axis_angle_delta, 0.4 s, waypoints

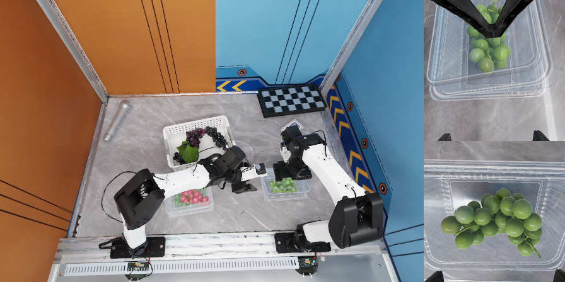R 214 -266 118, -6 -2 -100, 6 -100 1, 82. L 211 -134 106, 0 -73 -68, -100 -1 1, 60. Camera -107 22 976, 50 0 -86, -3 -100 -1

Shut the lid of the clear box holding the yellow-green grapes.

right position: -1.0 0.1 -4.4; rotation: 0.27 -0.95 -0.15 3.1; gripper: 8.2
left gripper: 6.0
